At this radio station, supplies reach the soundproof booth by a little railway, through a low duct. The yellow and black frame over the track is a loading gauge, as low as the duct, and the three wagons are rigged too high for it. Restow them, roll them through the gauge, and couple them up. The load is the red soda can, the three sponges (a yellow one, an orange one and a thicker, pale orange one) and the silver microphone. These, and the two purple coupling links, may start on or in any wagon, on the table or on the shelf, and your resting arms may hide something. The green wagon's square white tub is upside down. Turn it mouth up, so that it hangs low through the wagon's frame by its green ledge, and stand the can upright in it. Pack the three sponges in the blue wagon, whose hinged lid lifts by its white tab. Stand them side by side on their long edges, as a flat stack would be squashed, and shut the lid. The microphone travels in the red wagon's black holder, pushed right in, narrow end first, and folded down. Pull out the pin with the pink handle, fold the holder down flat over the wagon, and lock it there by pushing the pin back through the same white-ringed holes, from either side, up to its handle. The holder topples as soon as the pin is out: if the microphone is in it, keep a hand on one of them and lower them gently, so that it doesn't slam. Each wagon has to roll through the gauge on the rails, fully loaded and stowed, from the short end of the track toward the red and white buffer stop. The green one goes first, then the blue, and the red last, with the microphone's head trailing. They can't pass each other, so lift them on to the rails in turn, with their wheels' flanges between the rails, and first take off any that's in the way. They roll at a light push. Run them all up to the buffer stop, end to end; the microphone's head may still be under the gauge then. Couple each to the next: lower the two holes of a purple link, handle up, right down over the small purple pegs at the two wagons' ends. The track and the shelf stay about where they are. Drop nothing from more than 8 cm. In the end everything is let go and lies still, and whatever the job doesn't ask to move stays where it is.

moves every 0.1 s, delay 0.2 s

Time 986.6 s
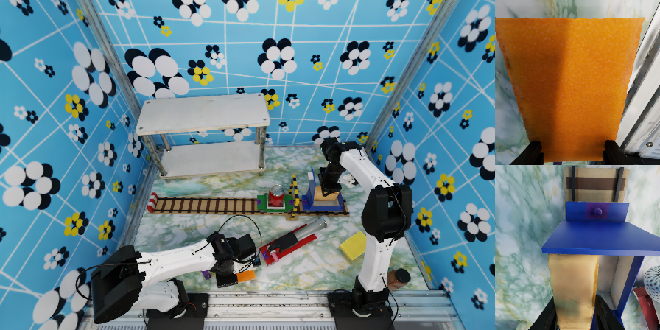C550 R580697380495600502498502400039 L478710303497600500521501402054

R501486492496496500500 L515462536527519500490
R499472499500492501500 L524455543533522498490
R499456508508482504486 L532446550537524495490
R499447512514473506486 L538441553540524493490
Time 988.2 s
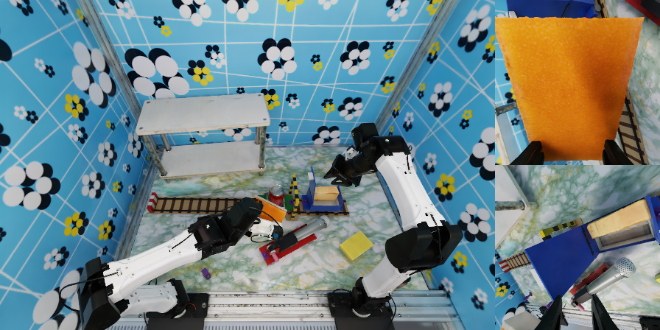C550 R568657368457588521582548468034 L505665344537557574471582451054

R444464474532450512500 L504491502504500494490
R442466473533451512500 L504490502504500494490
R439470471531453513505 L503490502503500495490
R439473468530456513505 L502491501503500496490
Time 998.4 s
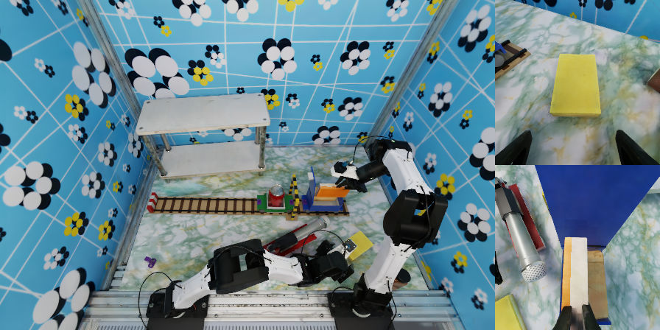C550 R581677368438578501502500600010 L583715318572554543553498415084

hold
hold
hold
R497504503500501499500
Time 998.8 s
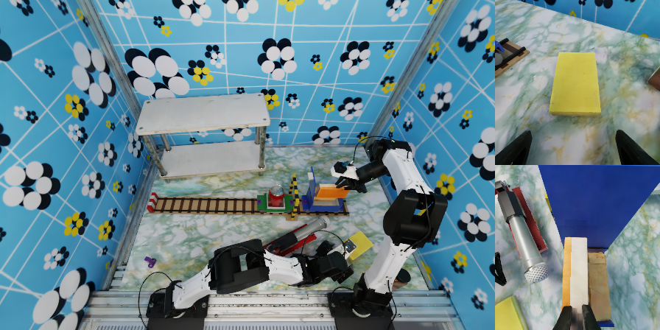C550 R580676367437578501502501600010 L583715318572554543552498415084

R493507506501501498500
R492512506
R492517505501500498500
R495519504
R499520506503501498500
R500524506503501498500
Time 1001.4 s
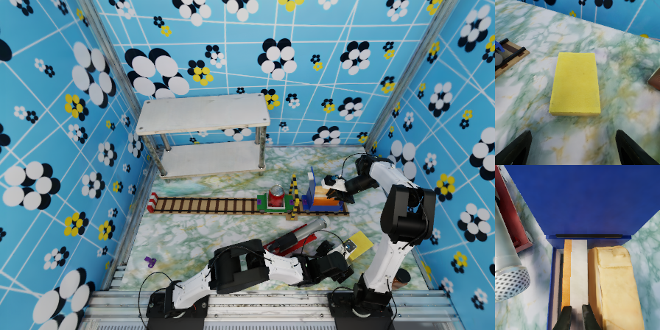C550 R577697369437577501503501600010 L583715318572554543552498415084

R503504498500499498519
R503504497500499498519
R503503496499499498513
R503502496
R502501492498498498500
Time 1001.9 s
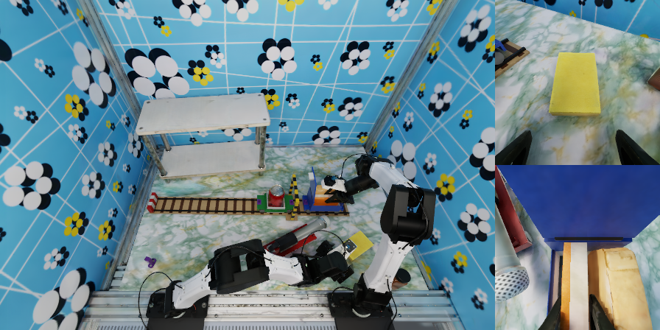C550 R577698368437577501503501600028 L583715318572554543552498415084

R501500488496497498500
R508492488496498498500
R515484489497498498500
R520478495499499498500
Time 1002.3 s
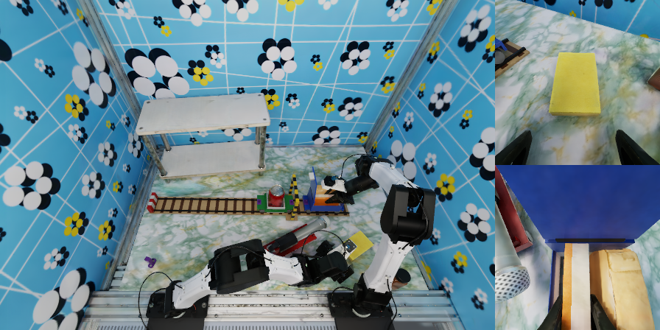C550 R577698368437578500502502600029 L583715318572554543552498415084

R524473503502500498500
R517479503
R509488498
R503495495
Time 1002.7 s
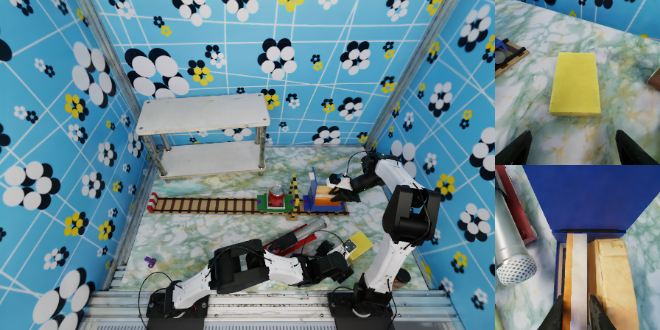C550 R583692369439579502503500600029 L583715318572554543552498415084

R502496495
R502495497
R502494497
R502495498
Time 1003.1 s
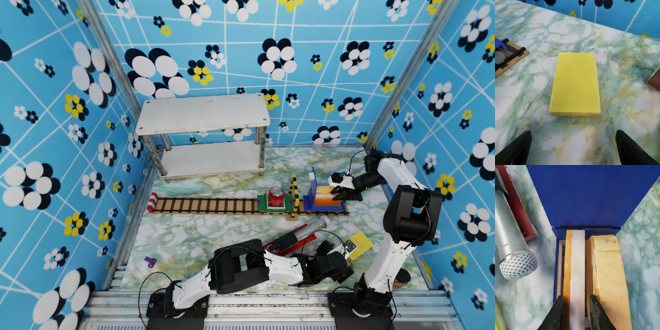C550 R583692368438579501503501600029 L583715318572554543552498415084

R502496499
R502498499
hold
hold
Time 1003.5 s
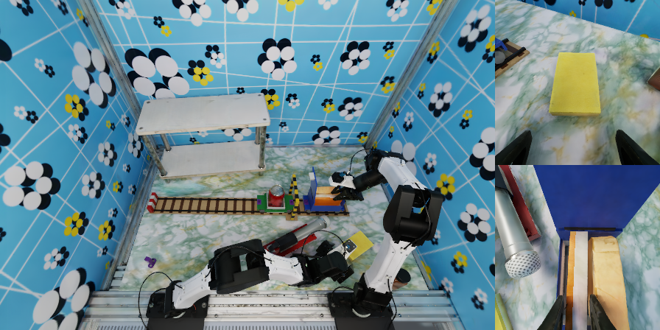C550 R583691368439579500501502600029 L583715318572554543552498415084

hold
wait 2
L509507504500502501500
L518514509500503502500
L526521513500503502500
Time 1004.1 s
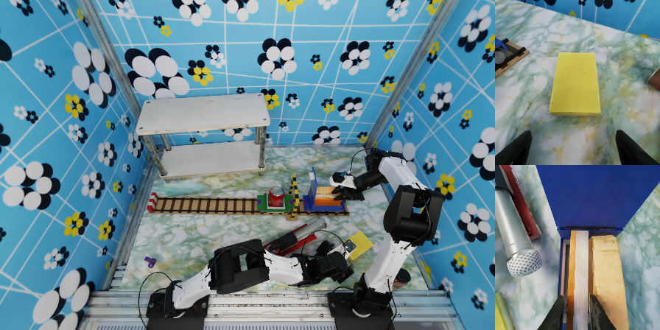C550 R584691367439579499501502600029 L584714318573553543552498415084

L524533518500502505500
L516536517500501506500
L512531513500501506500
L505522506500501505500
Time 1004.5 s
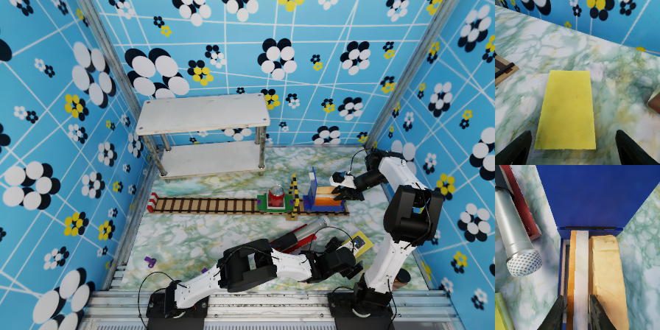C550 R584691367439579499501502600029 L594717323575551542551496414084

L501516501500502504500
L497514500500502504500
L496515500500501504500
L496515500500501504500
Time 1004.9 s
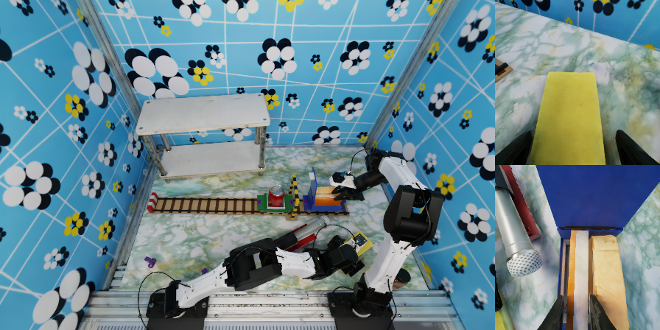C550 R584691367439579499501502600029 L596719324575551542551497414084

L496514500500501504500
L496514500499501504500
L496513501499500503500
L497509501
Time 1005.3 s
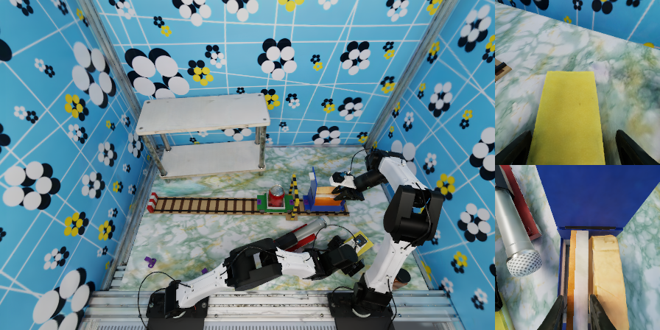C550 R584691367439579499501502600029 L596720324574552542550498413084

L498504500
hold
hold
L499500499500500500462
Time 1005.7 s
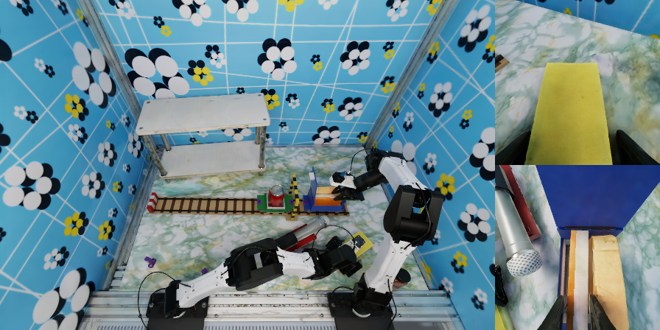C550 R584691367439579499501502600029 L595722324573554541550498414084

L499500499500500500462
L499500499500500500479
L499500499500500500492
L500500500500500500492
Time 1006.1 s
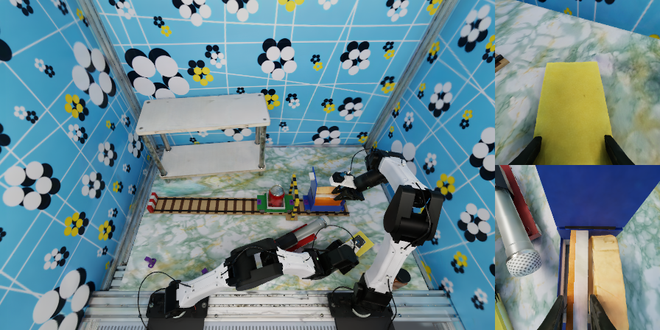C550 R584691368439579500501502600029 L595722324573554541550498414055

L500500499500500500492
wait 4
R497488489491507501500 L497490500501500503490
R493476478482514501500 L494481500501500506490
R489464472475521501500 L490467503506502508490
R486455470473526501500 L487452505510503510490
R481443468473532500500 L474448508518504516490
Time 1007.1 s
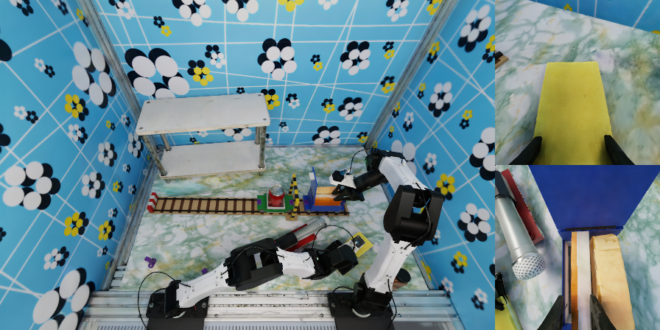C550 R583689365438578496511514598029 L594722324571557541550500413055

R476437466473537500500 L461449511524505522490
R469436463473540502505 L444449512530507528490
R466438462473542505505 L435449514534508533490
R464445463471542508500 L430447514536509535490
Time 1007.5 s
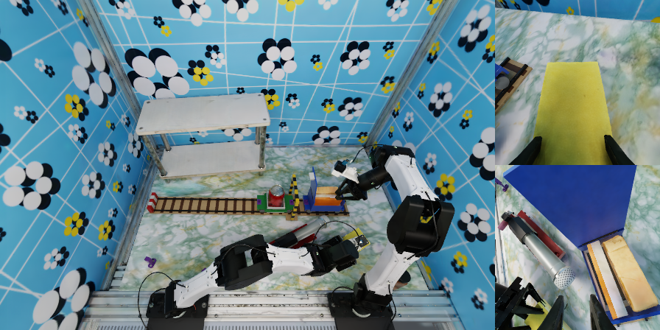C550 R578672359439579499542534584031 L584710326563562547541525412055

R463453464470542512500 L431444515538509535490
R463461468467539514500 L430444515538509536490
R464466472467538515500 L430446515539509537490
R463469476465535516505 L430447514539509538490
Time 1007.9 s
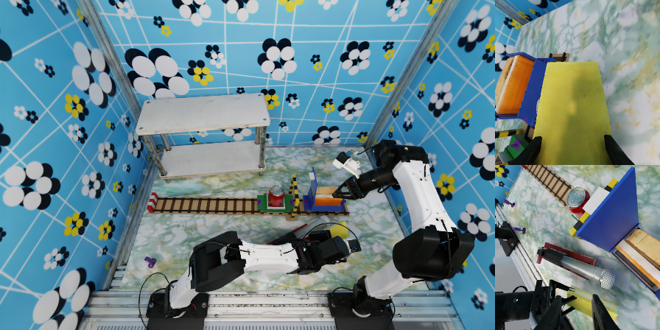C550 R569656351436576506567553552033 L563695330548562562517563424055

R463470478464533516505 L431446512539509538490
R462472481462531516500 L432446510539509538490
R462472483462529515500 L433445510539509537490
R461474486461527512500 L434447509537508535490
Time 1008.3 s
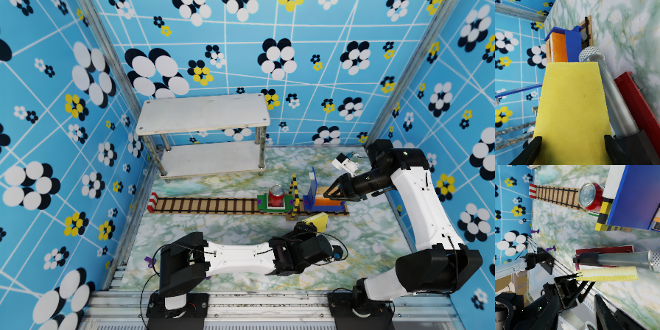C550 R559650346429570501570571506038 L543680333535551578482586452055

R460477487460525510500 L436447508535507532490
R458482496460524508505 L444452508531506527490
R457489505459525507505 L451456508528505524490
R456496510462524506500 L458465507522503518490
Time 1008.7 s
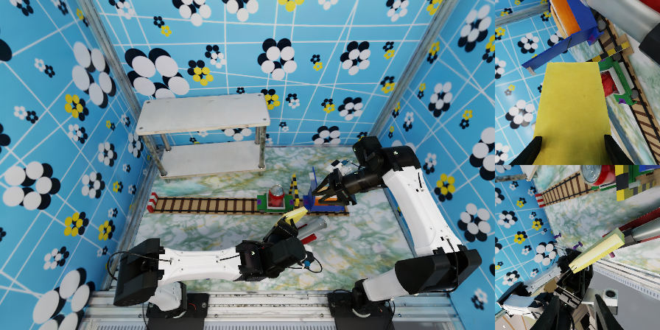C550 R549646343423564493561569462040 L523667333531535588449584484055

R455499511467522505500 L459472508518500514490
R461503506476517504500 L472480507512499507490
R468509501481513503500 L485485505508498503490
R480508500488508503500 L495488503504498500490
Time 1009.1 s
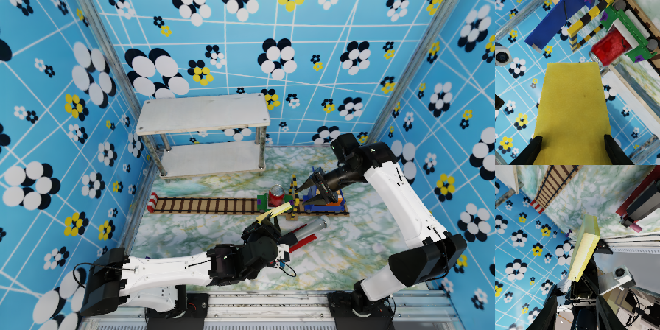C550 R537648345421560487549549428042 L511660334530524592435576502055

R488502501494505503500 L497491502503498499490
R493495503500503504500 L497492502502498498490
R494494501502501504500 L497492502502498498490
R494495499502499504500 L497494502501498497490
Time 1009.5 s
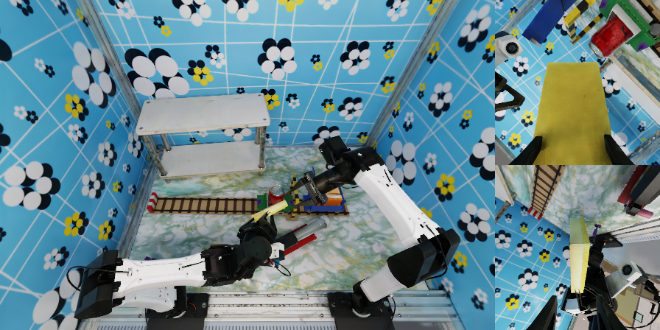C550 R533652345421559486543539419042 L510658334530522593433574504055

R495495498503499504500 L498495502501498498490
R496495498503498503500 L498496501
R497495498503499503500 L499497501
R499494498503499502500 L499497500
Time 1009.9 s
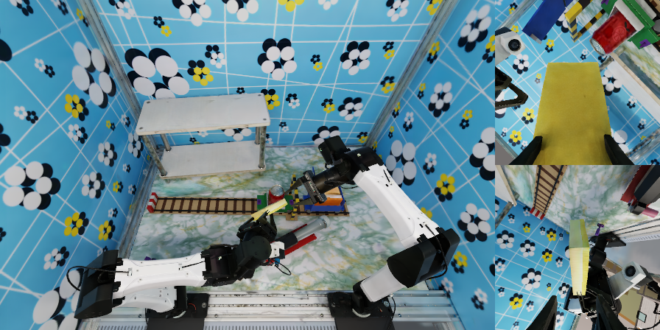C550 R532653345420558486542539418042 L510657334528520594434575504054

R500496498
R500498498
hold
hold
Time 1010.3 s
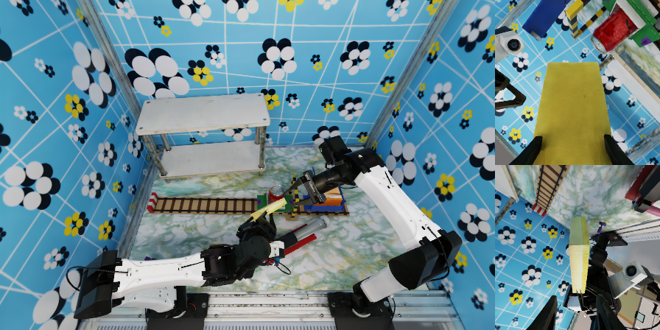C550 R532651345418556487542542420042 L509657335528520594434575504054

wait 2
R490506502503503500500
R480510504507505500500
R475515503507505500500
R475514506506505500500
R480514508503504499500
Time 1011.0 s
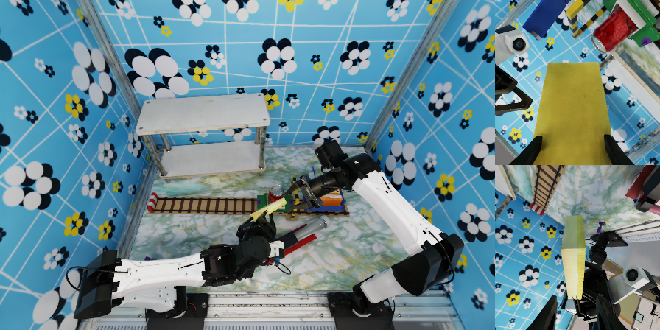C550 R527654341418556487543544421042 L509657335528520594434575504055

R483515507502503498500
R490510507502503498500
R495508508501504498500
R499504510501504498500
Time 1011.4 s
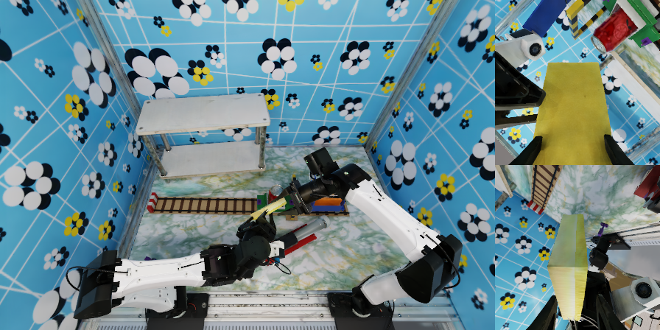C550 R521658340418556487543545422042 L509657335528520594434575504055

R500503509502503498500
R500503508502503498500
R500503508502503498500
R500503507
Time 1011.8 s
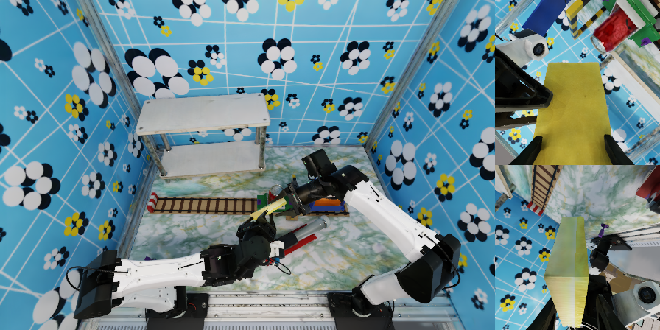C550 R521659341418557489542545421042 L509657335528520594434575504055

R500502504
R500502503
R500502501
hold
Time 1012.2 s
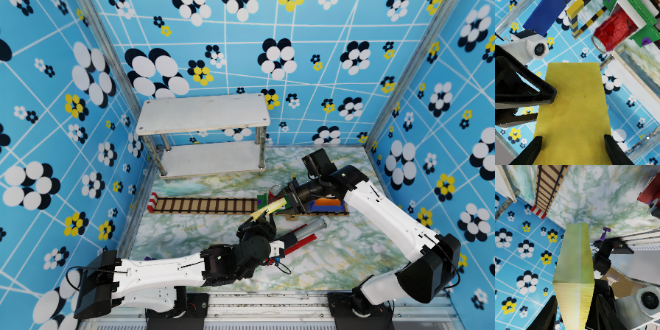C550 R521659342419558491541546421042 L509657335528520594434575504055

R500501500499500500465
R500501500499499500465
R500501500499499500483
hold
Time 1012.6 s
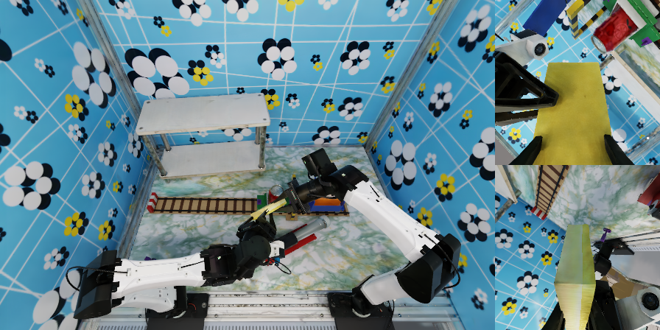C550 R521659343419558492540546421011 L509657334528520594434575504055

hold
hold
hold
hold
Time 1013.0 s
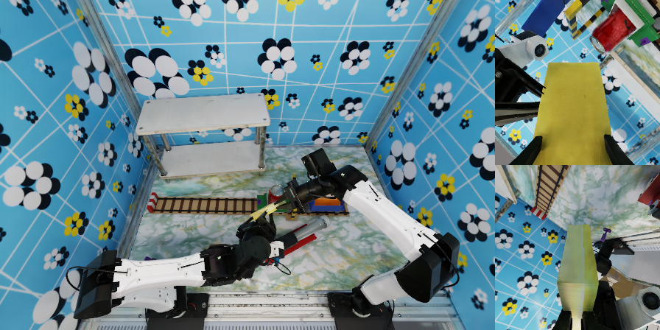C550 R521659343419558491541545421011 L509657334528521594433574504055

L501498501
L501498501
hold
L501498501
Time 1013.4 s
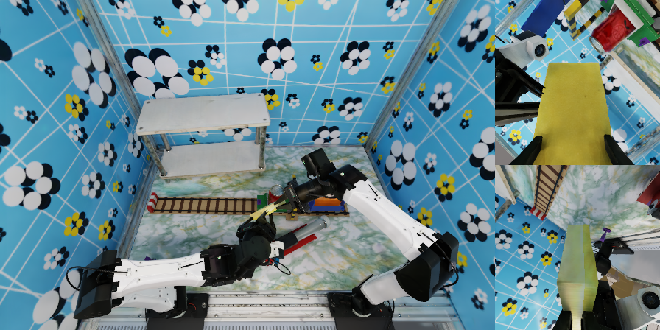C550 R521660342419558491541545420011 L509657334528521594433574504054

hold
hold
hold
hold
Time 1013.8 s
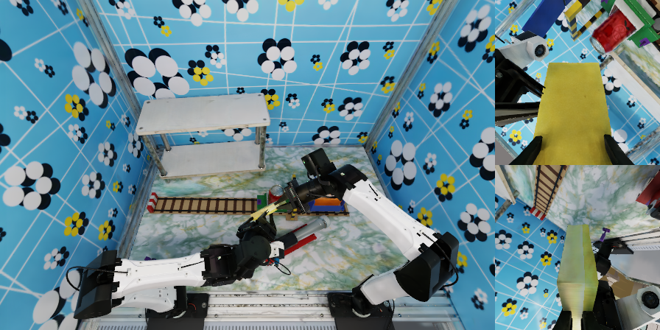C550 R521660342419558491541544420011 L510657334528521594433574504054

hold
L500499501500499498521
L500499500500499498521
L499500500500500499514
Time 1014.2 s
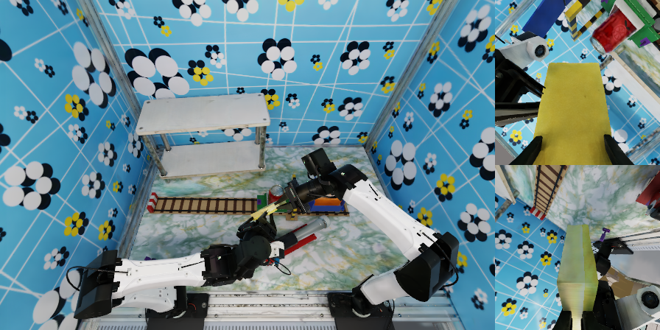C550 R521660342419558491542545421011 L510657334529520594434575504060

R499498501 L499504499
R498498501 L499506499499501504500
R498498501 L499506498499501504500
R499498501 L493510499498498506500
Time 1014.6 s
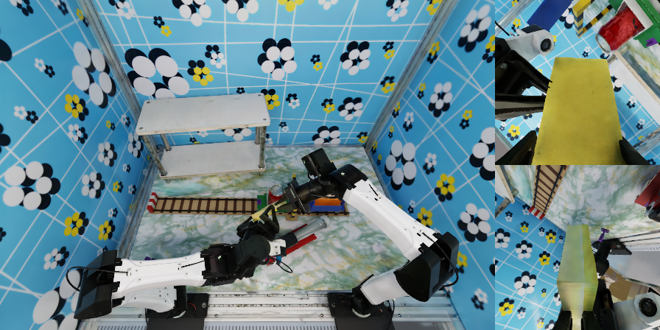C550 R521660342419558490542545422011 L510655335528519594437577504074

R499499501 L486514500498495508500
R501502503498505499490 L479512487498494507500
R503504505497507496490 L474509473497494507500
R512511491495510491490 L468507463496495506500
R521518477493513485490 L462507461495494506500
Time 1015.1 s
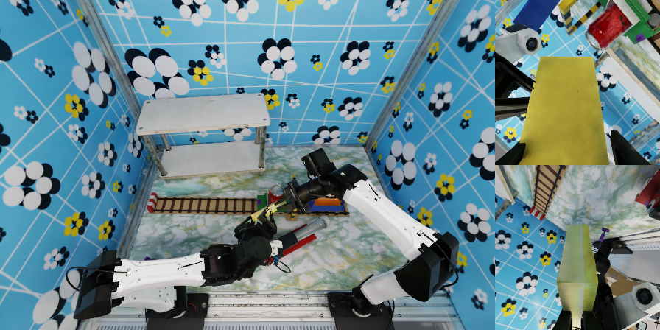C550 R521660342419558490541543420011 L506657332524522595434575500074

R537523467492515480490 L453509475492488507500
R549525465491516476490 L446508486490483507500
R563528482490519473490 L442510493487478507494
R572532496489521471490 L441515494485477509494
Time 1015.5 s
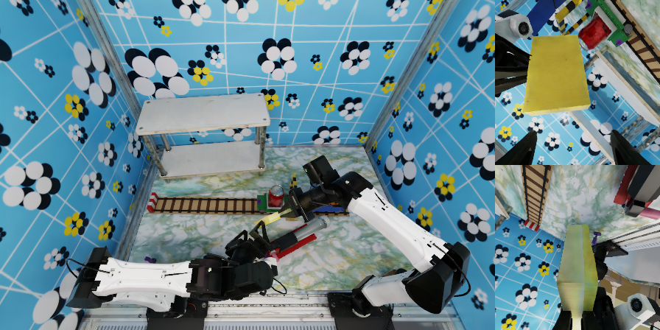C550 R528663334427568495537533413011 L499656321520530593435576490074

R579534515488522471490 L440522491481476510493
R580532524489521473490 L440526487476476509500
R576528531489517475490 L433529487472475504494
R571523536490514478490 L427530487468473499500
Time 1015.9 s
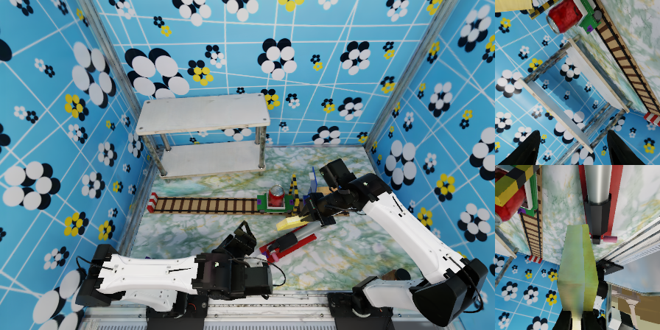C550 R549669337444583503521517404011 L487659320500546589440571463065

R563519534491511481490 L423529488468471494494
R557517529492508483490 L424529486469470492495
R551514525492506485490 L430533484471470494494
R549513525491506486490 L437536483472470496500
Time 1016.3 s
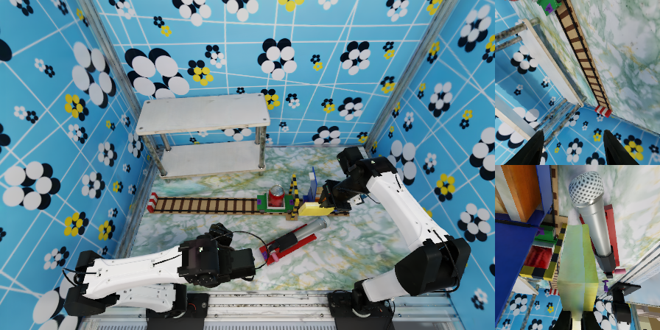C550 R568674352458591505505508400011 L466664320485570570468564430058

R544511527492506488490 L447537483473473496495
R540511526493505490490 L455538484473477495500
R527509511494502493490 L457537486476478489494
R519507500495501494490 L457535489480478483500
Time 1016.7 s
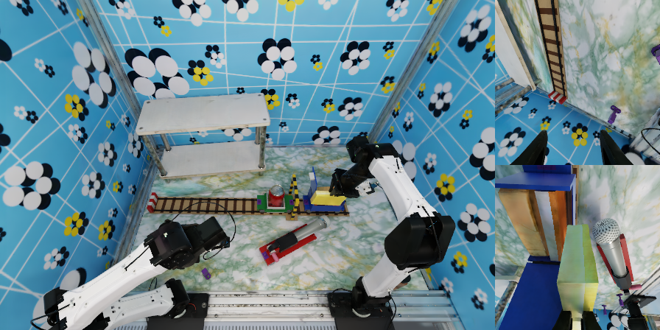C550 R579676365466594505498504400011 L446672318472585545508549413052

R512505492495500495490 L456534490485475479495
R510504492496499495490 L459534492489475477500
R510504493496499496490 L461535493492475476495
R509504494496500496490 L462536494495474474500
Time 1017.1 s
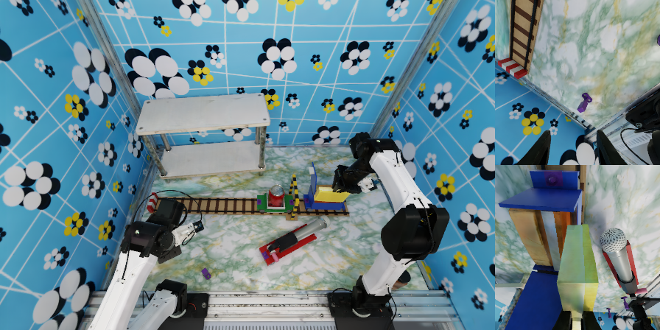C550 R581677367467594504497503400011 L426680315473594522555534424045

R507503494496500497490 L468536496497477474495
R505503495497500498490 L474534499500479475500
R503503496 L482532496501482477500
R501502497 L486531492500482478500
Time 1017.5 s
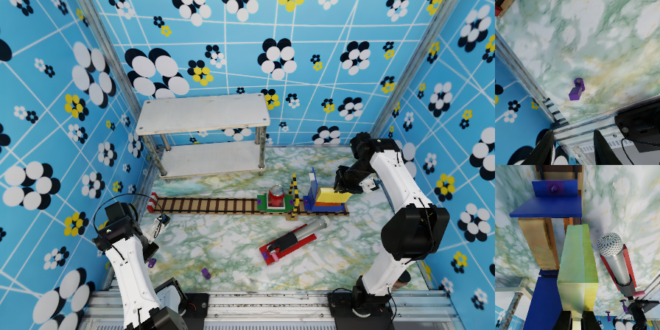C550 R583677366470595502497502400011 L409689311486599510587517454039

R500501498 L497523492500490483500
R499501499 L509516496501498488500
R499501499 L517509499501504491500
L519508498500505491500
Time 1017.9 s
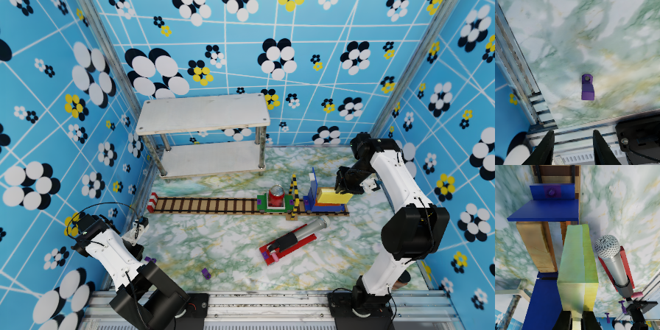C550 R584677365470596502497501400011 L401695309496600509596506472039

L519508497499504492500
L519508497499504492500
L517507496499503492500
L513504497499503494500
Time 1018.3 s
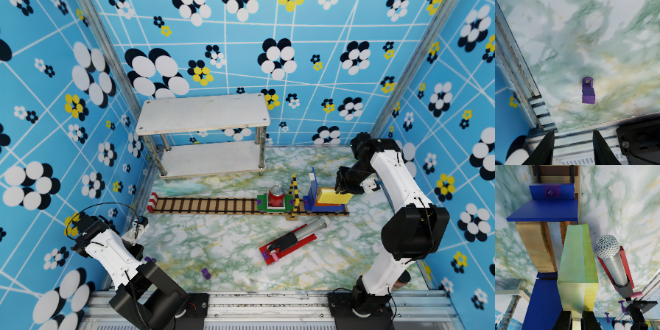C550 R584677365470596502497501400011 L402696310499600510595504471039

L508501498499502497500
L504501498
L502501499
hold
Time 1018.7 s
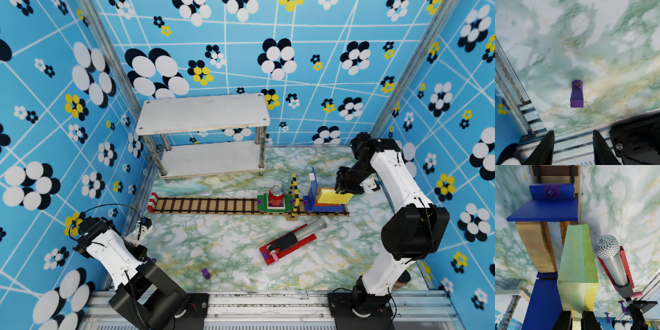C550 R584677365470596502497501400011 L405697309503599510595500468039

hold
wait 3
R498505504501500498490
R495509507502500496490
R496514507502501496490
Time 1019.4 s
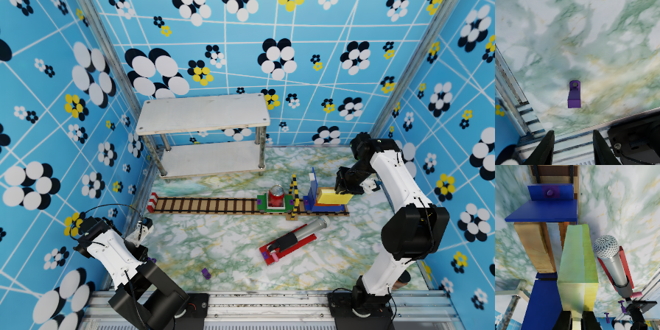C550 R584678365471596501497500400011 L405697309504599509595500468039

R497516506502501497490
R501516504501502498490
R502514503500501498490
R501507508
